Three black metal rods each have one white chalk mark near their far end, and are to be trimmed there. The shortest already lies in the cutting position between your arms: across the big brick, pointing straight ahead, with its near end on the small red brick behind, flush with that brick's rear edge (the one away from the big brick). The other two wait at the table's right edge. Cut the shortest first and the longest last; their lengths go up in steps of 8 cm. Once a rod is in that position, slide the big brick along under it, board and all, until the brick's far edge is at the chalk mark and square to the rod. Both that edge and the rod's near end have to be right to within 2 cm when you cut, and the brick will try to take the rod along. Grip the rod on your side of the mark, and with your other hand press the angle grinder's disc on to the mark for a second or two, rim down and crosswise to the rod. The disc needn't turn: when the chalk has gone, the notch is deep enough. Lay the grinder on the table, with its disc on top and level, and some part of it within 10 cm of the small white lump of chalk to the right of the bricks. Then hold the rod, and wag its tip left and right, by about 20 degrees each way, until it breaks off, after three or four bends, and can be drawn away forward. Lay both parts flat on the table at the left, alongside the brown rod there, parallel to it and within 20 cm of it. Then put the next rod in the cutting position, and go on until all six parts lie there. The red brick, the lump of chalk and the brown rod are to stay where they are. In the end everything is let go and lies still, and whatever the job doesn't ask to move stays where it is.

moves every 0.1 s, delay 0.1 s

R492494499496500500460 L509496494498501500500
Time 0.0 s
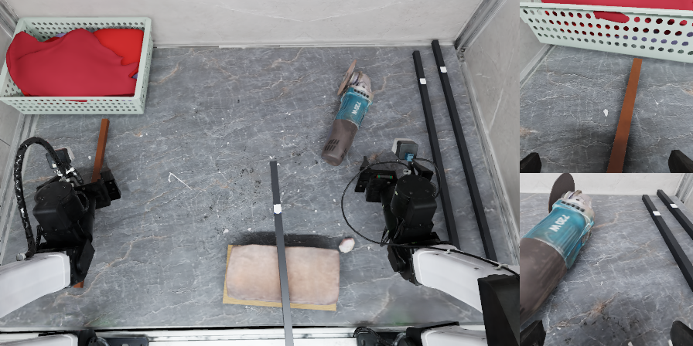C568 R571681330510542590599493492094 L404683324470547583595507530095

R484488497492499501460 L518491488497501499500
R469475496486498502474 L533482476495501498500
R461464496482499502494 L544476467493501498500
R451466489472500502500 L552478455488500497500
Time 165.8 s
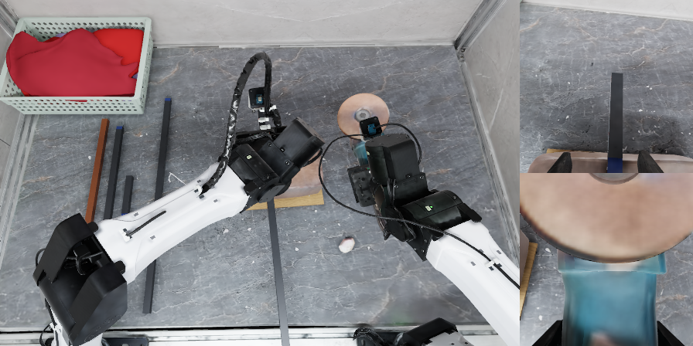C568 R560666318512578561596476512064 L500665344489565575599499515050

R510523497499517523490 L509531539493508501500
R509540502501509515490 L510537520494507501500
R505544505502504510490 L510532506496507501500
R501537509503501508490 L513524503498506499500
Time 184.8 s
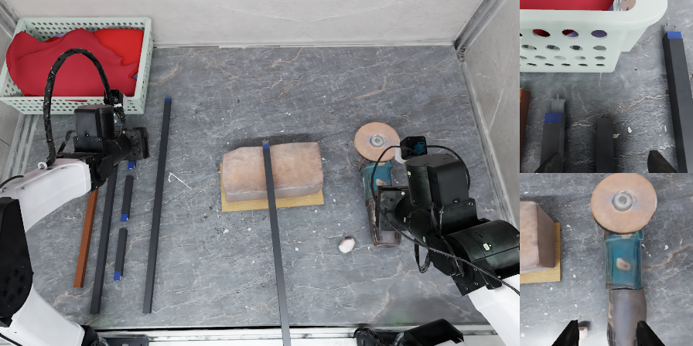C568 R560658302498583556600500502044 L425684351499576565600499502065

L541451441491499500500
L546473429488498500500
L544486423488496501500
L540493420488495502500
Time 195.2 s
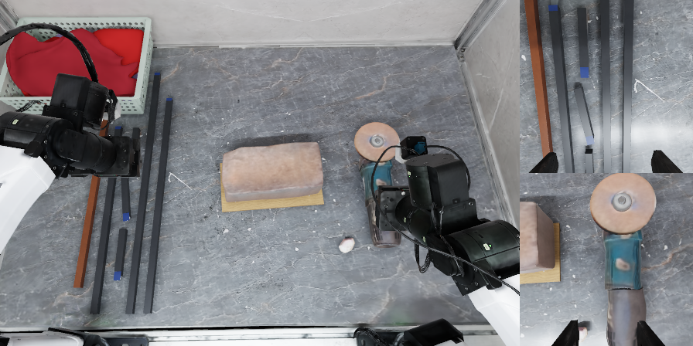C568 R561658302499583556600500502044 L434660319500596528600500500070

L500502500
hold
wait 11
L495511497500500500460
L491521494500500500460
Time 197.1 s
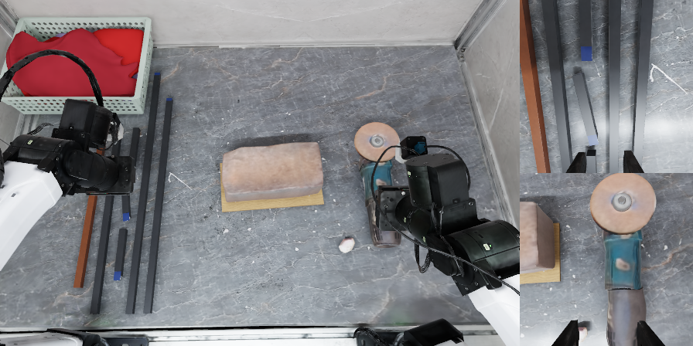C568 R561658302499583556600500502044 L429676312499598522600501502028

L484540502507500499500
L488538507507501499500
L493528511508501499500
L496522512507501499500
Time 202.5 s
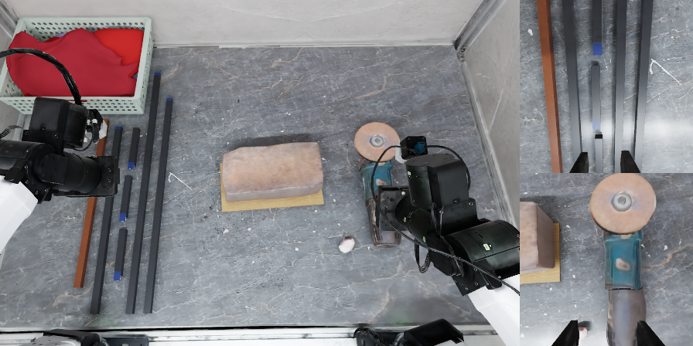C568 R561658302499583556600500502044 L428662311500596527600499502025

L499496501
hold
hold
hold
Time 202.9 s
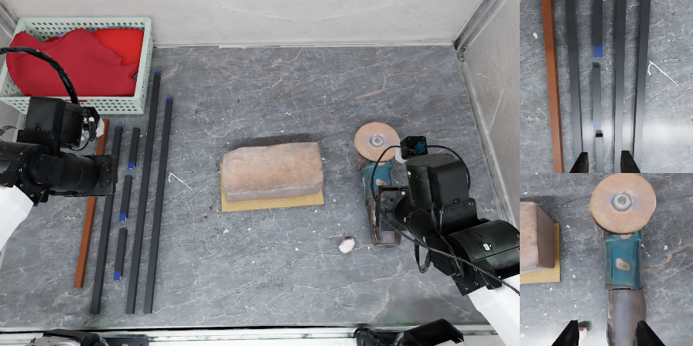C568 R561658302499583556600500502044 L428661311500596528600500503025

hold
hold
hold
hold
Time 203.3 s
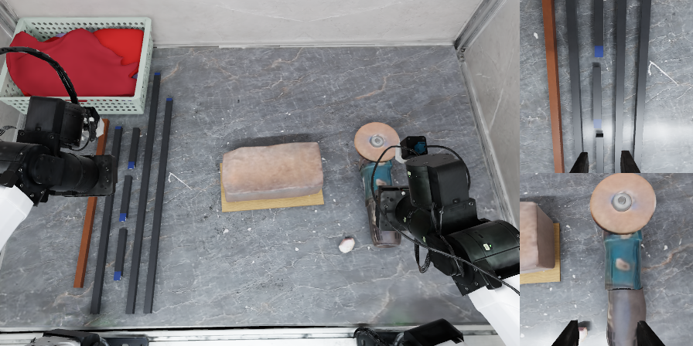C568 R561658302499583556600500502044 L428661311499596528600500503025

hold
hold
hold
hold
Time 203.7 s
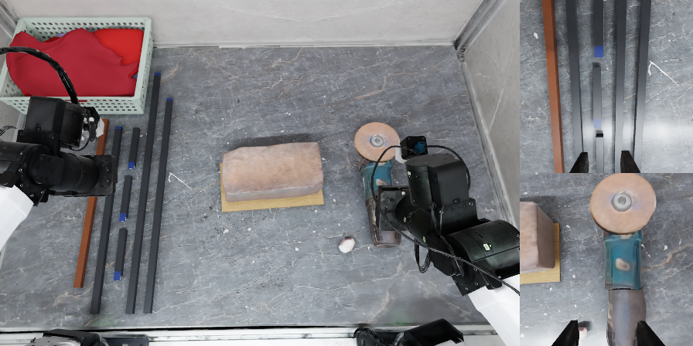C568 R561658302499583556600500502044 L428661311499596528600500503025

hold
hold
hold
hold
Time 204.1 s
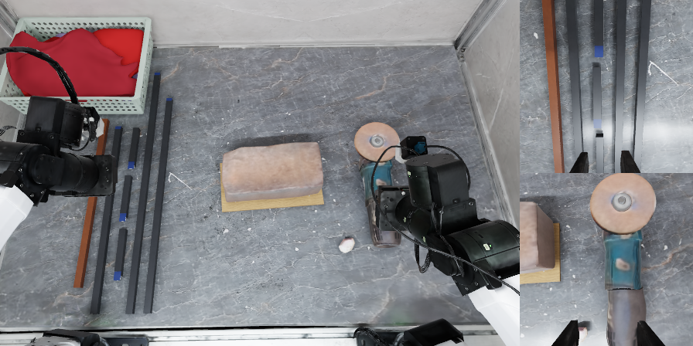C568 R561658302499583556600500502044 L428661311499596528600500503025

done
